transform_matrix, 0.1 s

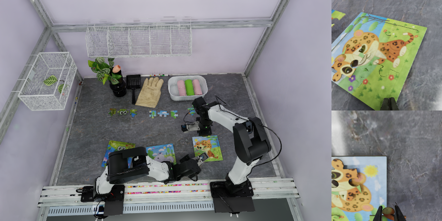R 285 -193 50, 1 0 -100, 100 4 1, 11. L 141 -164 18, 48 -66 -58, -86 -49 -14, 0. Camera -144 12 970, 53 -1 -85, -3 -100 0
right matrix: -0.039 0.999 0.011 0.285 0.999 0.039 -0.003 -0.193 -0.003 0.011 -1.000 0.050; gripper: 0.011
left matrix: 0.191 -0.857 0.478 0.141 -0.561 -0.495 -0.664 -0.164 0.805 -0.142 -0.575 0.018; gripper: 0.000

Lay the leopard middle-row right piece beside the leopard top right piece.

right matrix: -0.042 0.999 -0.008 0.312 0.999 0.042 -0.010 -0.174 -0.010 -0.008 -1.000 0.043; gripper: 0.006
left matrix: 0.193 -0.864 0.465 0.138 -0.580 -0.483 -0.656 -0.162 0.792 -0.143 -0.594 0.012
